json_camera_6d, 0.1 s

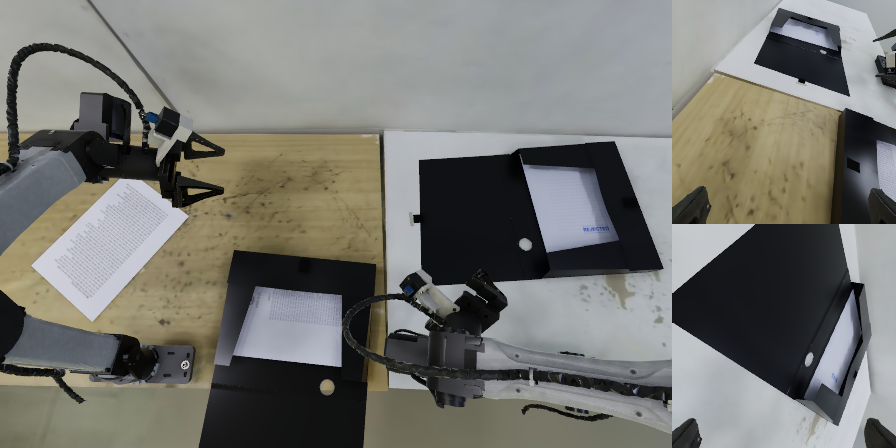R 238 124 609, 39 -43 82, 40 -72 -57, 93. L -216 -98 606, 94 4 34, 16 83 -54, 93. Camera 737, -2 -33 -95
{"right": {"position": [0.238, 0.124, 0.609], "rotation": [-0.829, -0.548, 0.110, 0.400, -0.719, -0.568], "gripper": 0.093}, "left": {"position": [-0.216, -0.098, 0.606], "rotation": [0.304, -0.560, -0.771, 0.163, 0.828, -0.537], "gripper": 0.093}}

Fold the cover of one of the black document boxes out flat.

{"right": {"position": [0.247, 0.115, 0.590], "rotation": [-0.837, -0.532, 0.127, 0.362, -0.712, -0.602], "gripper": 0.093}, "left": {"position": [-0.216, -0.098, 0.606], "rotation": [0.305, -0.560, -0.771, 0.163, 0.828, -0.537], "gripper": 0.093}}
